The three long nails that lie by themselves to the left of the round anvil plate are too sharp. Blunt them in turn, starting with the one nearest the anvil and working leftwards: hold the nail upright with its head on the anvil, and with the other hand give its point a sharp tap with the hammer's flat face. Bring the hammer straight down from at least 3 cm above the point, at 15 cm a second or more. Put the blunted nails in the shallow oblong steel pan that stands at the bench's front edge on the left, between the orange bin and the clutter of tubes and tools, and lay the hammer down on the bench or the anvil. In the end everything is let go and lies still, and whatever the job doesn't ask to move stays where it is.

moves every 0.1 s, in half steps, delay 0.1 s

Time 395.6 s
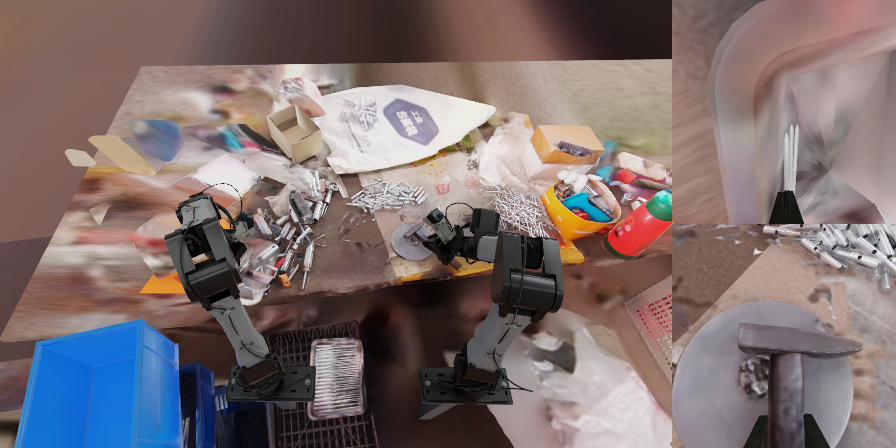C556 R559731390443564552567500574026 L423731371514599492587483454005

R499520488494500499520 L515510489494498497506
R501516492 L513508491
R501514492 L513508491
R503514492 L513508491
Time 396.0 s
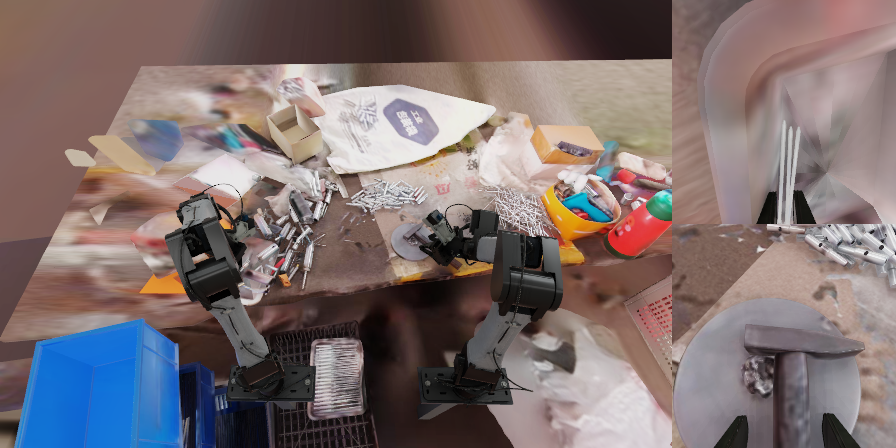C556 R559732389442564551567501574046 L424732371515599491587483454012

R503514492 L513508491
R503514494 L513508491
R505500492 L509490493
R505486492 L506470497
R509460491 L496436504
R517430496 L486406519
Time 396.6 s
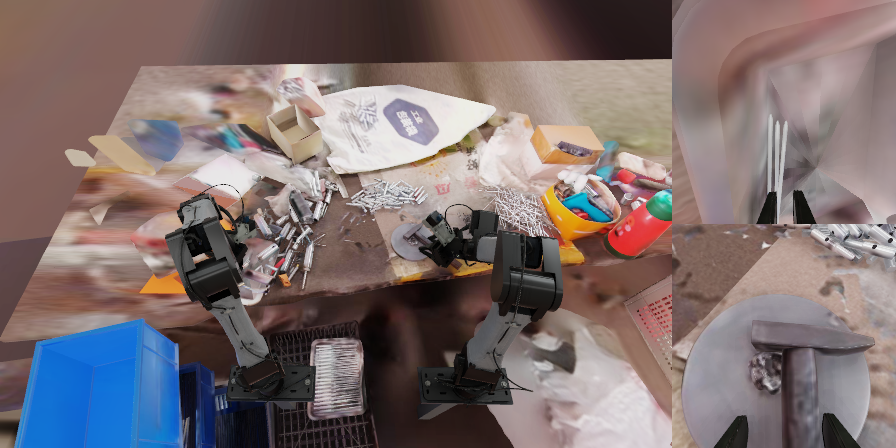C556 R558732386441566547567507574046 L425729368517598486587478456012

R526408503509502495500 L479388526510500505510
R533394511517502494500 L477382526512500505510
R535402510517502494500 L478390522512500505515
R536416506513500491500 L476398520512500505511
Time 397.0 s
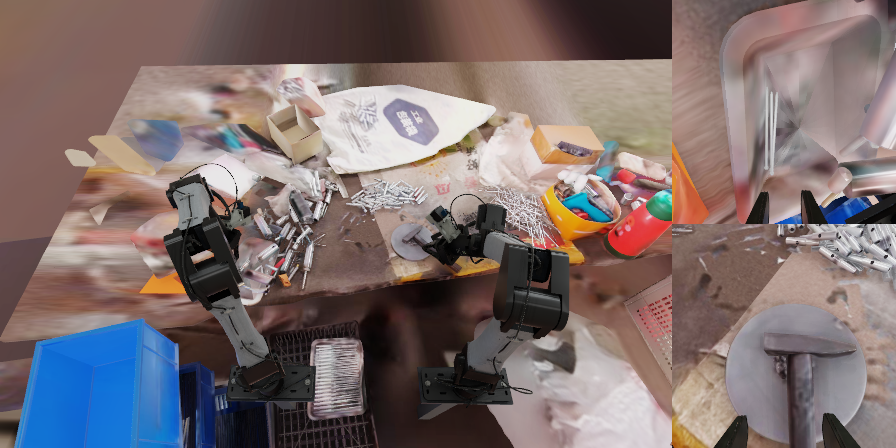C556 R559720384441566546567508574046 L423713371517598486587479456027

R532432505513500491500 L479420512510502505511
R529442507513500491500 L481436510508502505506
R525452507513502493500 L485456507506502503505
R523458508511502493500 L487468505
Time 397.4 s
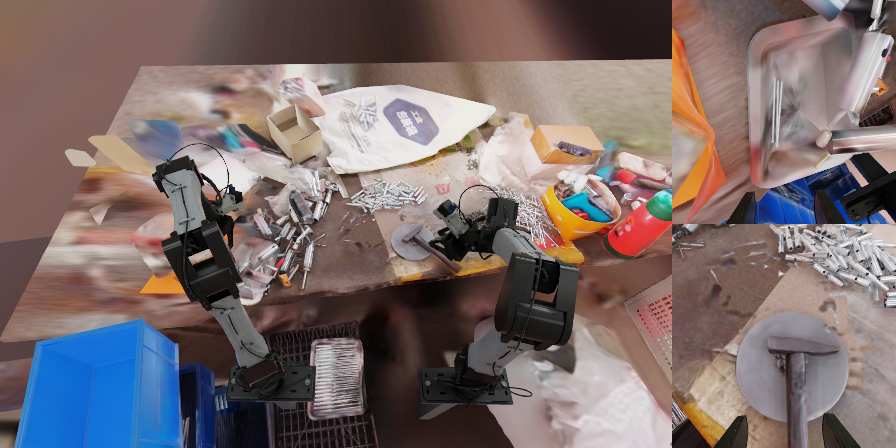C556 R562714382441566546566507575046 L421703373515598489588482455038

R519464510509502493500 L490482503
R519470512509502493500 L492488501
R517472512511502493500 L492490501
R517474510509502493500 L494490499
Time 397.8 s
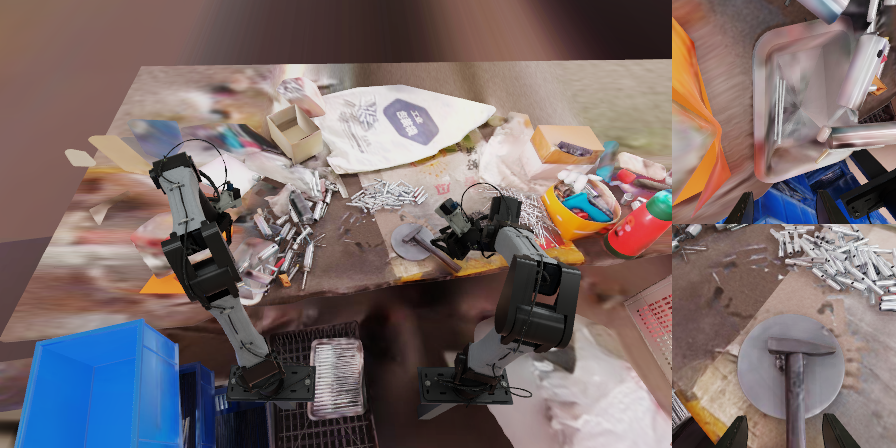C556 R562713382440566546566507575046 L421702374515598489588482455039

R517474510509504493500 L494490499
R517476510509504493500 L494490499
R517476510509504493500 L494490499
R517476510509504493500 L494490499
R517478510507504493500 L494490501
R517478510507504493500 L496492502
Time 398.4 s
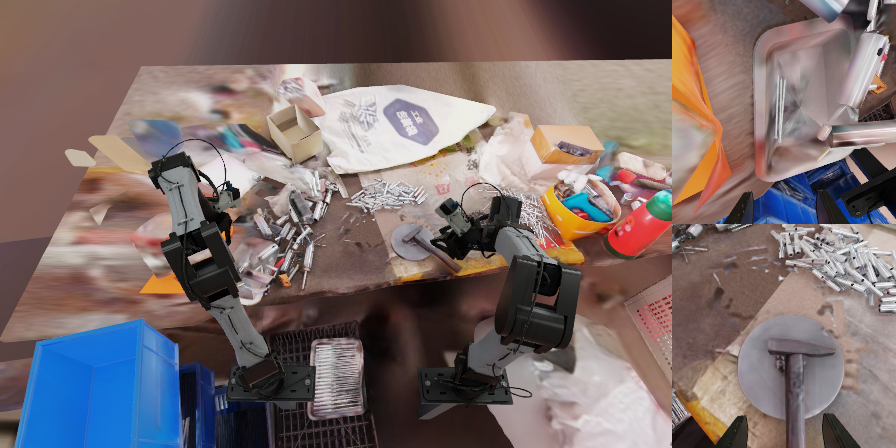C556 R562712382440565546566506575046 L420701374515598490587482455039

R517478510507504493500 L498496500
R517478510509504493500
R517478510509504493500
R517478510507504493500
R517478510507504493500
R517478510507504493500
R517478510507504493500
R517478510507504493500
R517478510507504493500
R517478510507504493500
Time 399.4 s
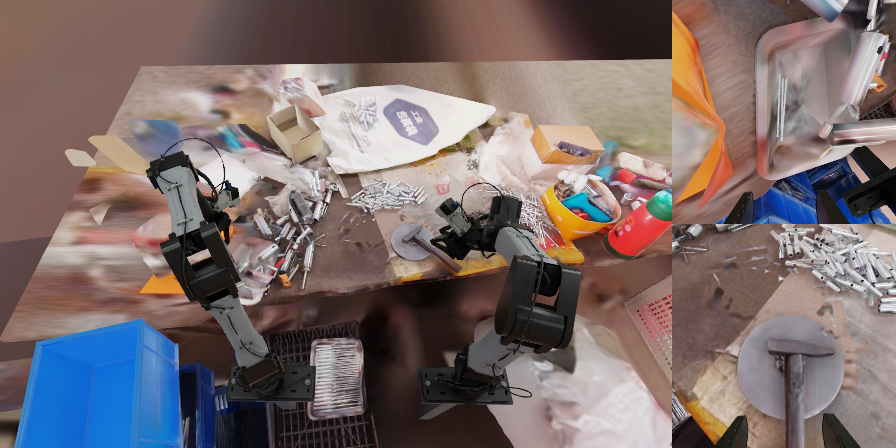C556 R562712382440565547566506575046 L420701373515598490587482455039

R517480508507504495500
R514488505505502494500
R508498503
R506502503
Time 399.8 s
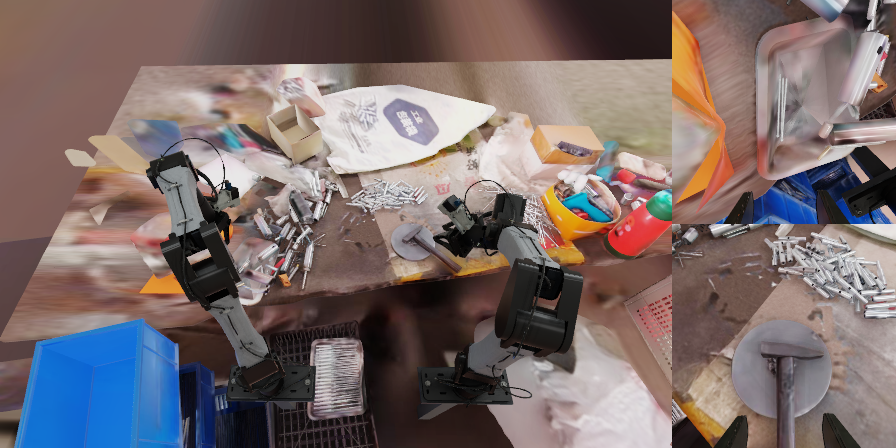C556 R563709383442565549566503575046 L420701373515598490587482455039

R504502502
R506502501
R504502500
R504502500
R504502500
R504502500
R504502500
R504502500
hold
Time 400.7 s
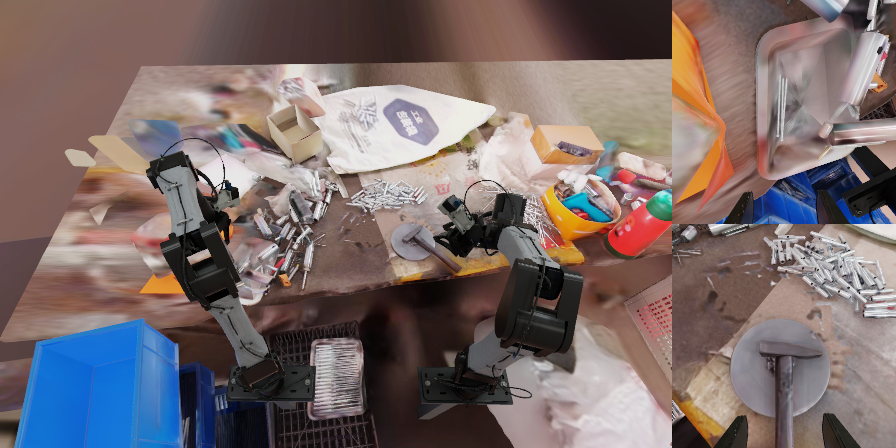C556 R564709383442565549567502575046 L420701373515598490587482455039

hold
hold
hold
hold
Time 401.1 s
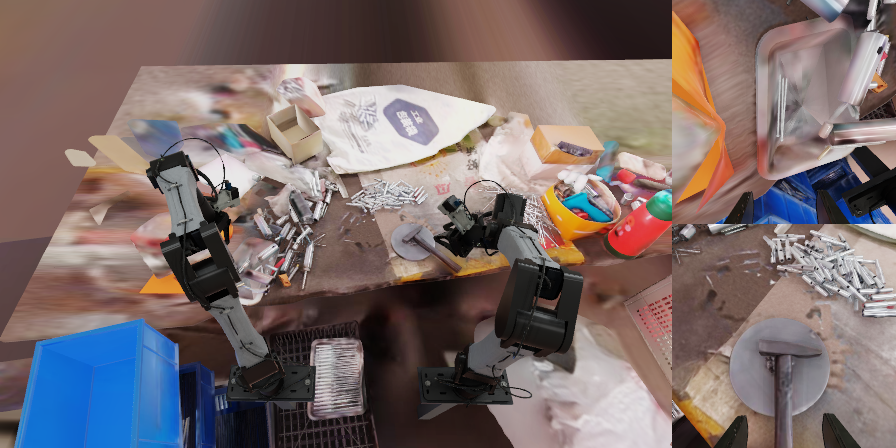C556 R564709383443565549567502575046 L420701373515598490587482455039

done
